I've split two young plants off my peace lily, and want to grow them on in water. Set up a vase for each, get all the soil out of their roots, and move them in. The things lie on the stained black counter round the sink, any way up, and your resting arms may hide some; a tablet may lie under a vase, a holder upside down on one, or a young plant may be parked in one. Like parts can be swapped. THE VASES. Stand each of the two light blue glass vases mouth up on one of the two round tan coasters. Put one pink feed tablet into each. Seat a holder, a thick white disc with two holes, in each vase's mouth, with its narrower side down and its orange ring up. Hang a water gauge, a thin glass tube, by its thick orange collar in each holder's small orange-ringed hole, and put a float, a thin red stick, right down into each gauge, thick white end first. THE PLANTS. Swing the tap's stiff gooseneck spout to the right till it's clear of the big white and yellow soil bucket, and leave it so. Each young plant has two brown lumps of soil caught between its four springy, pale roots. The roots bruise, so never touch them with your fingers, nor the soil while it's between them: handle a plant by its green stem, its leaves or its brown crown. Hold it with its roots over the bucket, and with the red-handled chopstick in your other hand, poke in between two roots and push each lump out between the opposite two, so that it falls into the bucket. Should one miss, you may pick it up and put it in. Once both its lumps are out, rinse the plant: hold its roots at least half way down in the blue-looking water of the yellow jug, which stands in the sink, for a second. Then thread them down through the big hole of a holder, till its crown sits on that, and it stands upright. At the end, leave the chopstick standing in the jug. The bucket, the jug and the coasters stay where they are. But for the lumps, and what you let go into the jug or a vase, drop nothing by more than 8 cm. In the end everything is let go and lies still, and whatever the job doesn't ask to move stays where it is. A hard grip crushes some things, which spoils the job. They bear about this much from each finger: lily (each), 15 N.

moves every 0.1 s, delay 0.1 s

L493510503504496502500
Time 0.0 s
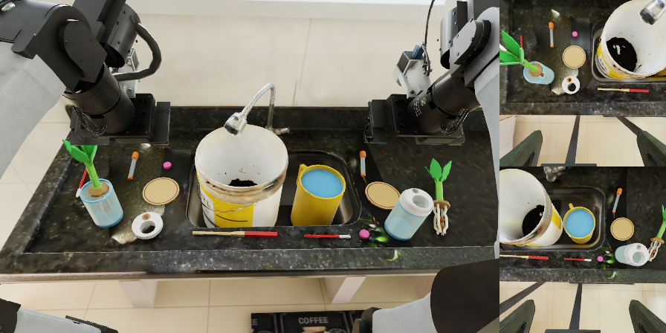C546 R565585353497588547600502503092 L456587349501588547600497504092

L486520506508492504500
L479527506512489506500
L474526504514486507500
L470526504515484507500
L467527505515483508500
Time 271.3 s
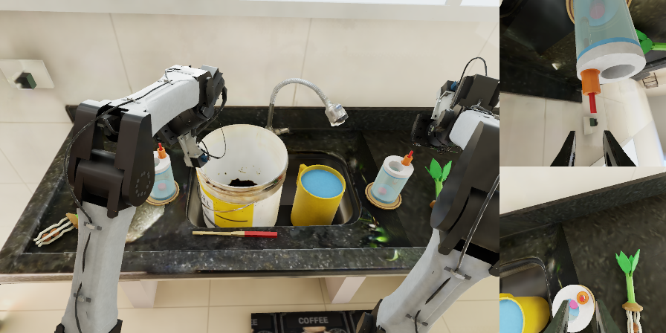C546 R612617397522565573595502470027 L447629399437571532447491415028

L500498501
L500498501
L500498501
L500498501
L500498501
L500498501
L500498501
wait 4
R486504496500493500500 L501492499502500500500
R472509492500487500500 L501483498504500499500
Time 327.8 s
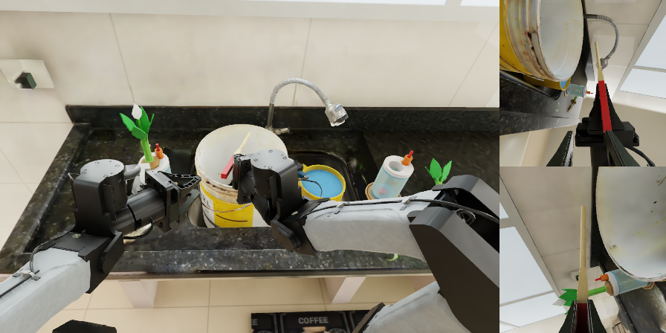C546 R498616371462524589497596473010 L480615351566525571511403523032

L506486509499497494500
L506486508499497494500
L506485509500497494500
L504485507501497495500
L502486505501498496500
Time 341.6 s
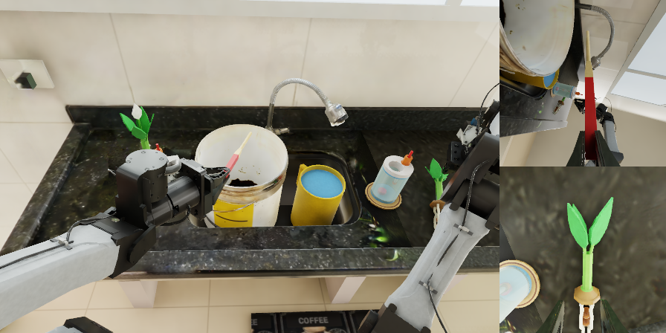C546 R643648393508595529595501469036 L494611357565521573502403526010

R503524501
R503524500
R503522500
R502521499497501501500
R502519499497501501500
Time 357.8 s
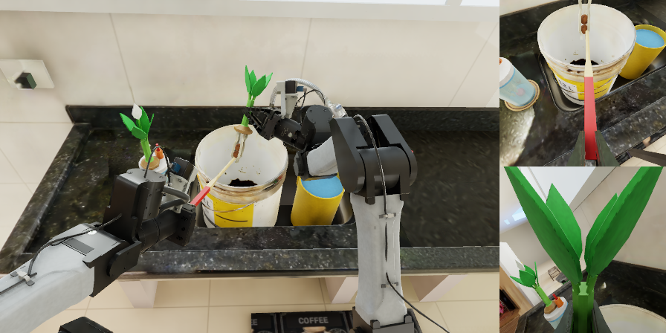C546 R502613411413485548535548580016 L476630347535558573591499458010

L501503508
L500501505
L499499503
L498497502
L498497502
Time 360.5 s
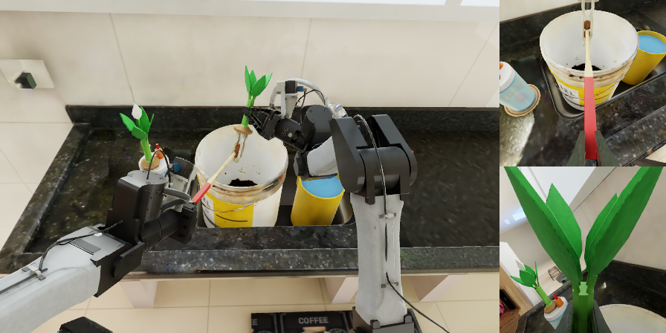C546 R502613411413485547535548580016 L476631350535555576591499459010

R500501500497500501500
R500501500493499503500
R500501500490498505500
R500501500488498506500
R500501500487498506500
R500501500487498507500
R500501500487498507500
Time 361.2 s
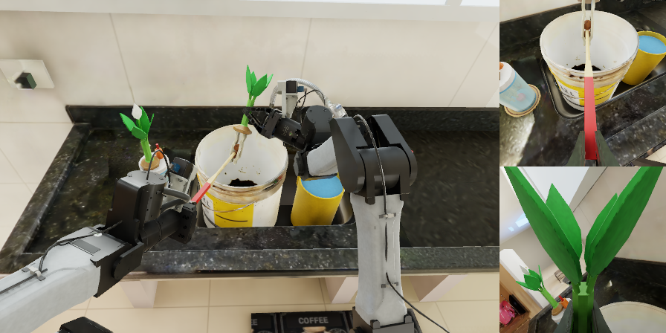C546 R502613411413485547531557576016 L476631350535554576591499459010

R500501500486498507500 L500502500
R500501500486497507500 L500503499
R500501500485497508500 L500504499
R500501500485498508500 L500504499
R500501500485498508500 L500503499
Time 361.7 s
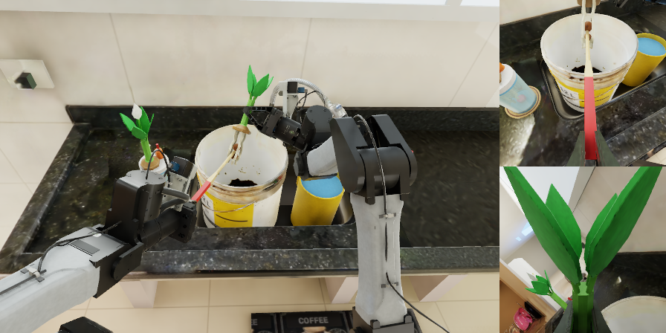C546 R502613411413485547525569568016 L476630350535553577591499459010

R500501501489498506500 L500503499
R500501501493499504500
R500501500501500499500
R500501500508502495500
R500501500515503491500
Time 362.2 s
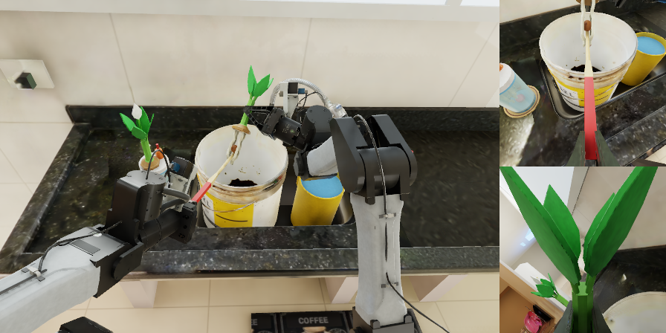C546 R502613412413485547522573564016 L476630350536554576591499458010

R500501501520505489500
R501500501523505487500
R501500501524506487500 L501497501
R501500501518504490500 L501497501
R501500501511503494500 L501497501
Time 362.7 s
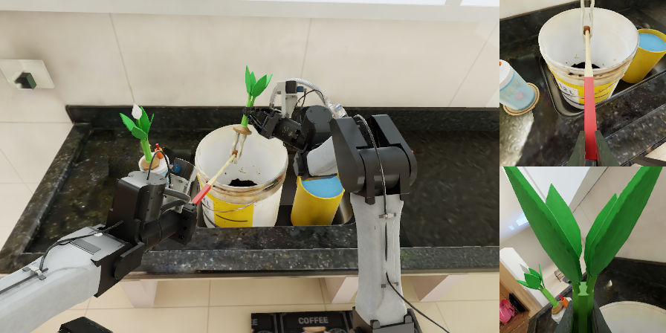C546 R502613411413485547533553578016 L476632349535555575591499458010

R501501501506502497500 L500497501
R501501501503502498500 L500497501
R501501501 L501498501
R501501501 L500498501
R501501502 L500498501
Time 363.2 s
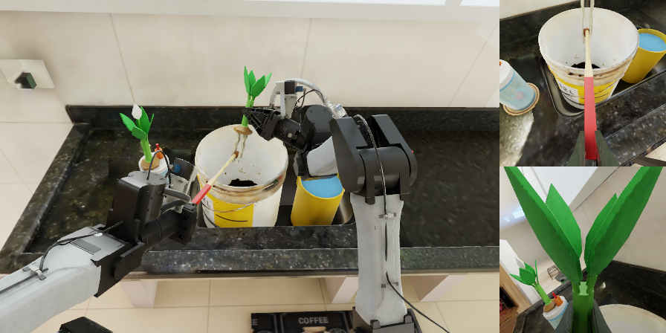C546 R502613411413485547536546581016 L476631349535555576591499458010

R501501501
hold
hold
hold
hold
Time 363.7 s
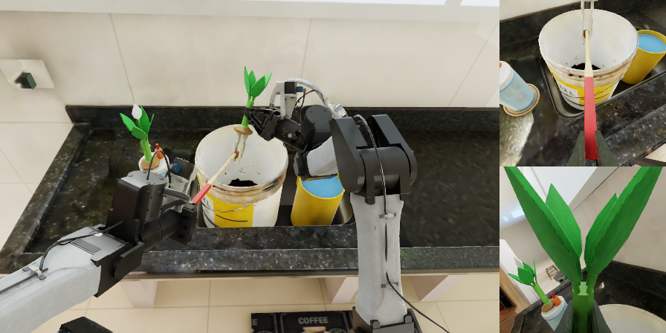C546 R502613411413485547537545581016 L476631350535555576591499458010

hold
hold
L500500500499500501491
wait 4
L501498501
L501497501
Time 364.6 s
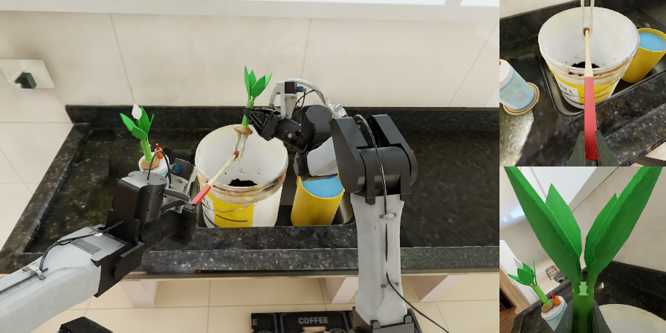C546 R502613411413485548537545581016 L476632349535556575591499459010

L501496502
L501496502
L501497502
hold
hold
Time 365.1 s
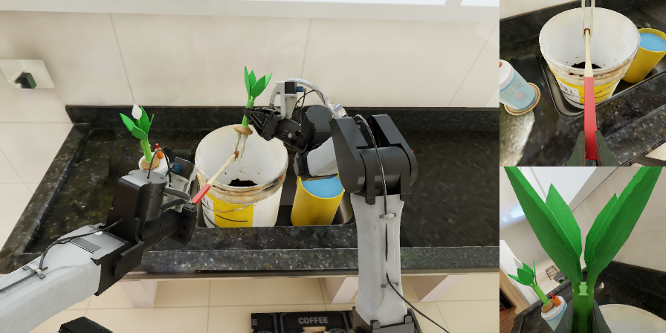C546 R502613411413485548537545581016 L476631350535556575591499459010

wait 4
R499500500497499502500
R499500500493498504500
R500500501490498506500
R500500501488497507500
R499500500488497507500
R499500500487497507500
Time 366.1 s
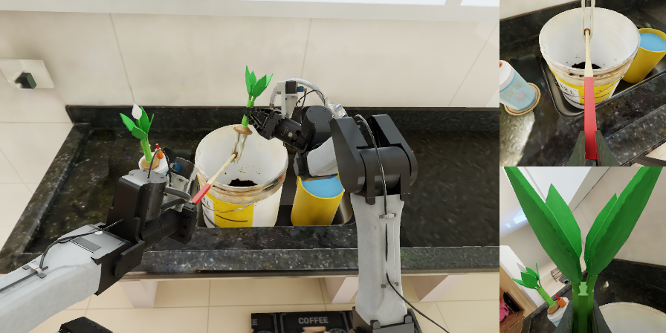C546 R502613411413485548534554578016 L476631350535556575591499459010

R499500500487497507500
R499500500487497508500
R499500499486496508500
R499500499486496508500
R499500499486496508500
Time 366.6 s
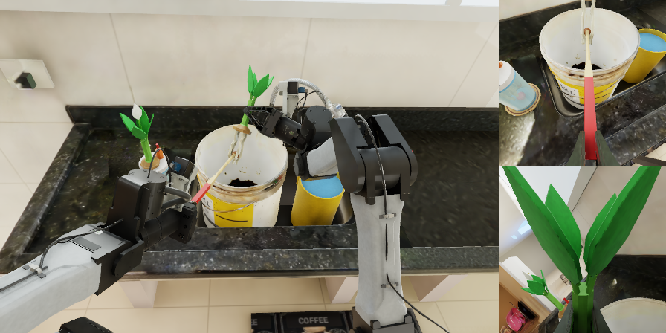C546 R502613412414485549528566570016 L476631350535556575591499459010

R499500499487496508500
R498500499489496506500
R498500498492496504500 L500502499
R498500498501498499500 L500503498
R498500498509500495500 L500503498
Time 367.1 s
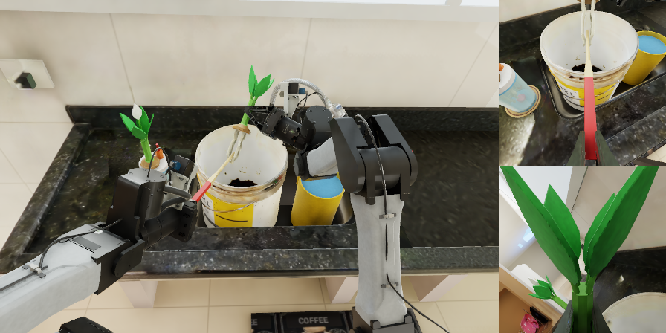C546 R502613412414485549524574563016 L476630350535555576591499459010

R498499498516501491500 L499503498
R498499498521502488500 L499503499
R498499498524502487500 L499502499
R498499498525503486500 L499502499
R498499498519501490500 L499502499
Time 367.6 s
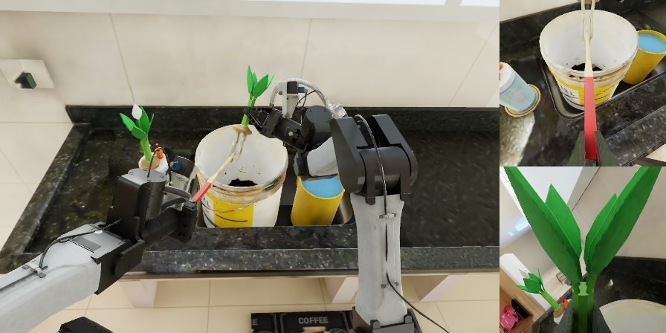C546 R502613412414485549533558575016 L476631350535555576591499459010

R498499498512500494500
R498499498507499497500
R499499498504499498500
R499499498503499499500
R498499498
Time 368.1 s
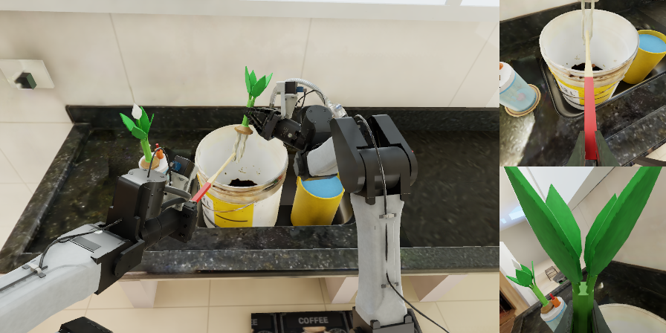C546 R502614412414485549538547580016 L476631350535555576591499459010

R499499499
hold
hold
hold
hold
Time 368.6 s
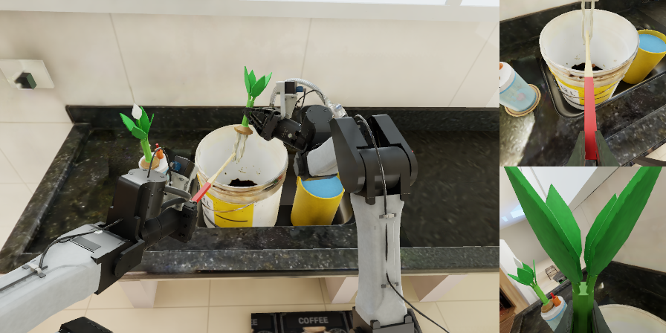C546 R502613411413485548537545581016 L476631350535555576591499459010

hold
hold
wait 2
R512481501501503496500
R524463501501506493500
R532441497505508490500
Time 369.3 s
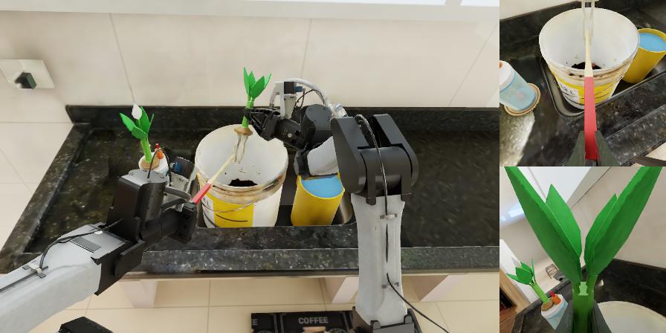C546 R502613412413489549538548579016 L476631350535556575591499459010

R541429494510510489500
R547441493511511486500
R550456494510512483500
R551476497510512482500
R550484498512512482500
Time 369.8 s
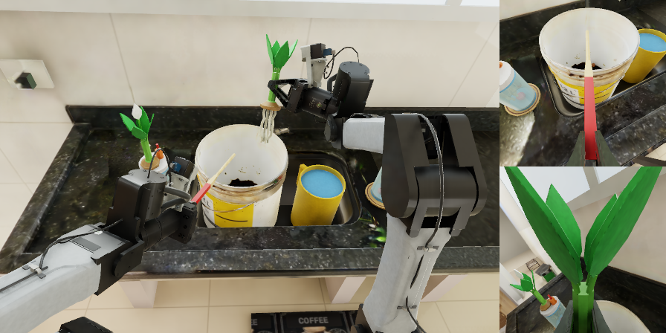C546 R518593410420502559555539574016 L476631350535556575591499459010

R539491499511510484500
R535505499509509486500
R534516499507509486500
R537526498504510487500
R535537498502510488500
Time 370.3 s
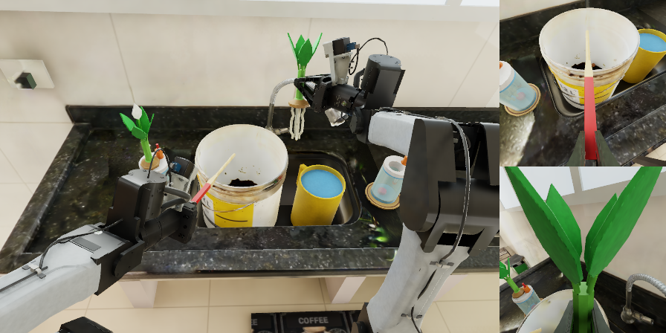C546 R532592409427509568568519570016 L476631350535556575591499459010

R531542498501509489500
R528543498501508490500
R527545498501508491500
R527551499500508492500
R526557500497507493500
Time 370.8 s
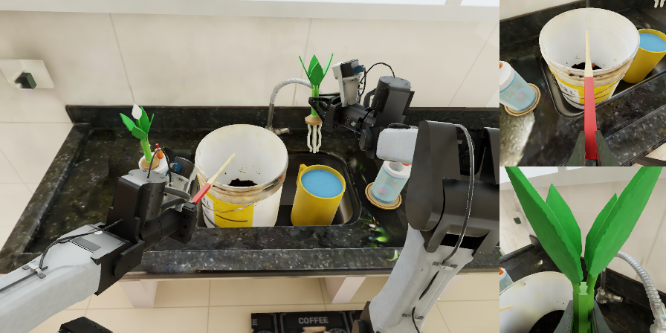C546 R542603408435513575576505565016 L476631350535556575591499459010

R524564499495507494500
R521565498495506495500
R517557497494505497500
R514557495494504498500
R512558493495503499500
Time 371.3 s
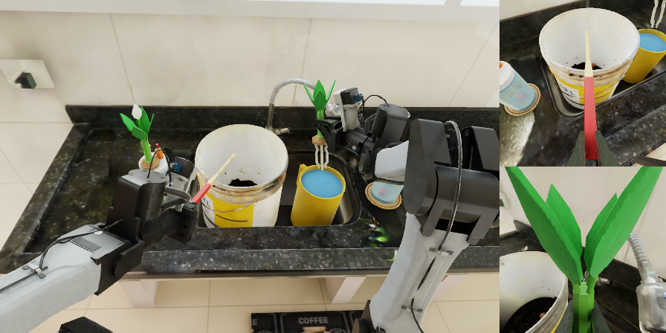C546 R548619408441516579580498560016 L476631350535556575591499459010

R510551493493502500500
R509553492492502501500
R509546493494502501500
R508548492494502501500
R507542491492502501500
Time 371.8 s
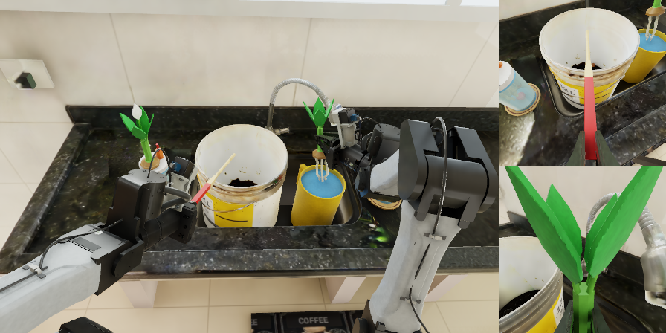C546 R550631407442515580581496559016 L476631350535556575591499459010

R506537491493501501500
R506531492495501501500
R507534492494501501500
R506535491493501502500
R505531491494501502500
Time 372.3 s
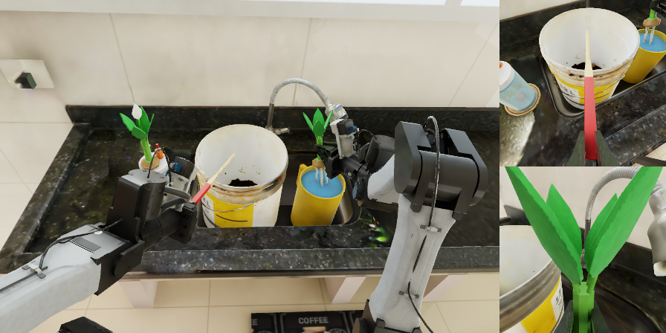C546 R552638407443517580581497558016 L476631350535556575591499459010

R504529491494500502500
R504529491493500502500
R504529490494500502500
R503526491494500502500
R503524491494500502500
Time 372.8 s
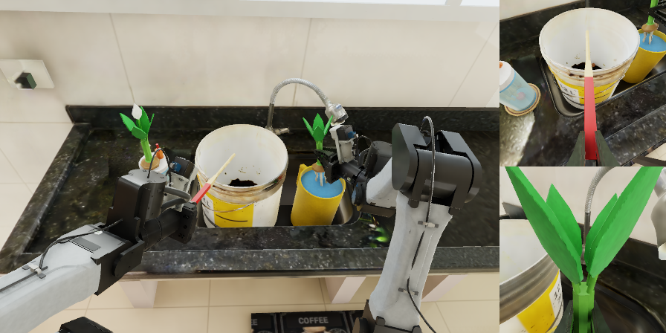C546 R552642406443516581581497558016 L476631350535556575591499459010

R503522491494500502500
R503521491494500502500
R503521491494500502500
R503520491494500502500
R502516493495500501500
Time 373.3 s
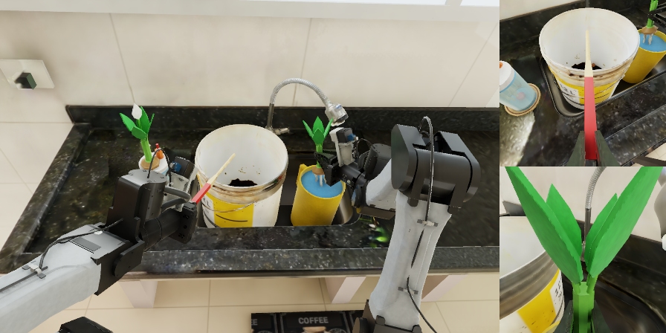C546 R552645405443518580581498558016 L476631350535556575591499459010

R501508496
R500503498
R500503499
R500503499
hold
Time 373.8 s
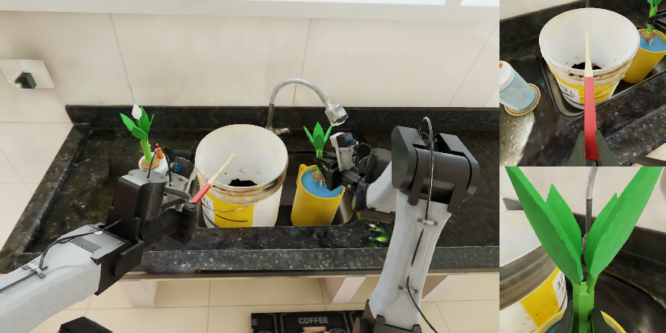C546 R553647404443519580581500558016 L476631350535556575591499459010

hold
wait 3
R496481503
R492463505
R491438509504500499500
R493416514509500498500
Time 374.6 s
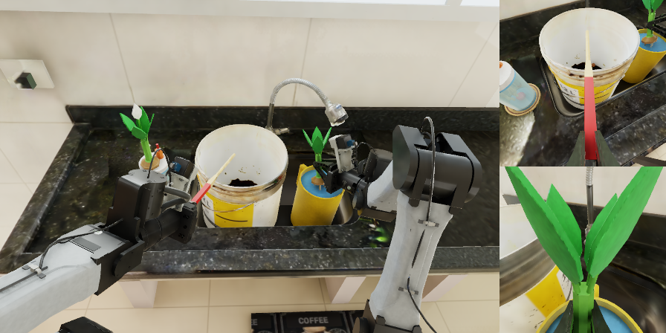C546 R553648402442526577581508558016 L476631350535556575591499459010

R493431515510500498500
R500433514511501499500
R505435511508503500500
R518435506510504501500
R529433503515504501500
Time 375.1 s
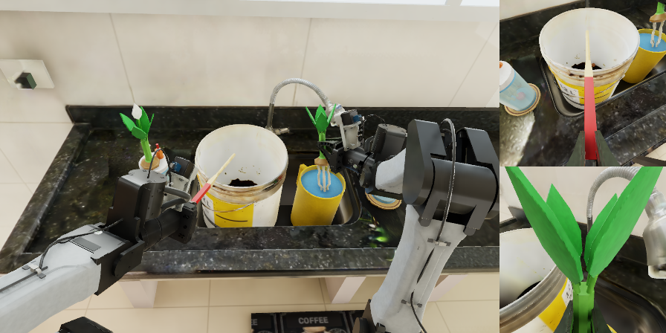C546 R552631405442524578581506558016 L476631350535556575591499459010

R537443499514505503500
R537452495513504504500
R534453492512502504500
R533455489511501504500
R533456488511501505500
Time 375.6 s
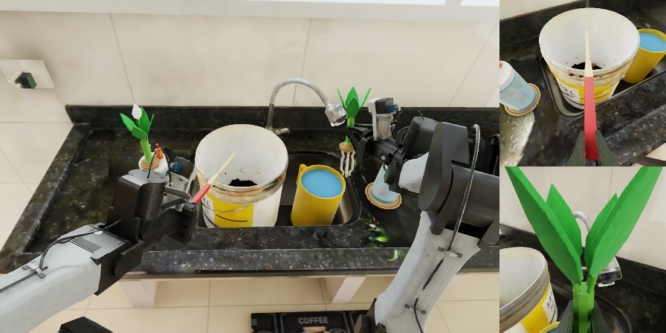C546 R569619404449512585586502552016 L476631350535556575591499459010

R532456488511501505500
R531459488510501505500
R532462489509502505500
R533463489509502505500
R534465491508502506500
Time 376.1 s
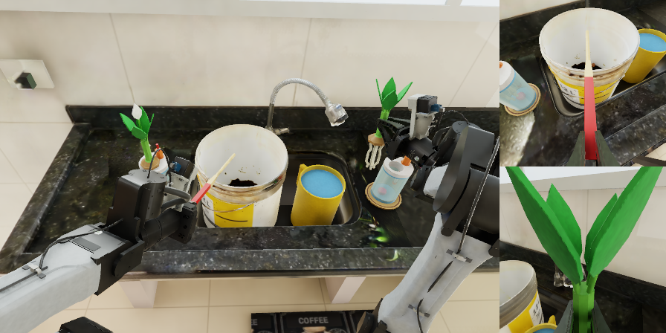C546 R584608399453498588588499547016 L476631350535556575591499459010

R523474496505500505500
R522481498503500505500
R521483498504500504500
R524482498505501504500
R522483499504502504500
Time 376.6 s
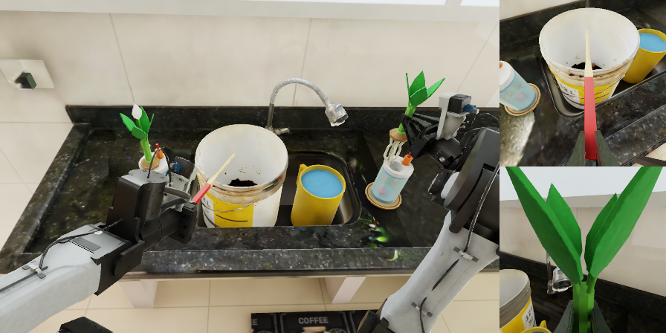C546 R595602395455490589589499545016 L476631350535556575591499459010

R515485501503501504500
R511489502503500502500
R508493504503500501500
R508496504
R507496504
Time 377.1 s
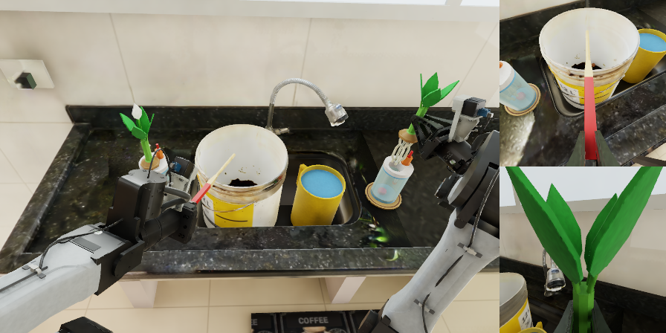C546 R600603395456487589589502545016 L476631350535556575591499459010

R507494504
R507494505503501500500
R507493505503501499500
R506491504503501499500
R505488503503501499500
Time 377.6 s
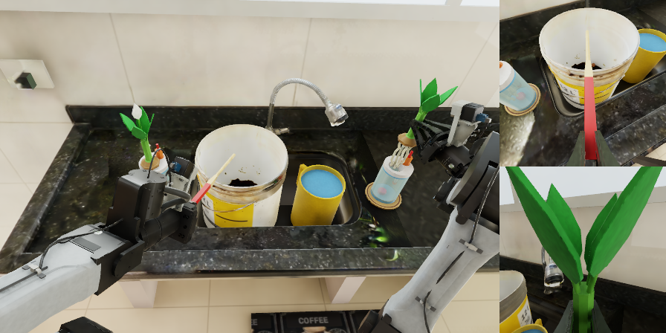C546 R601606395456487589589503545016 L476631350535556575591499459010

R504487503504501499500
R504487503504501499500
R504487503503501499500
R504490503
R503493502
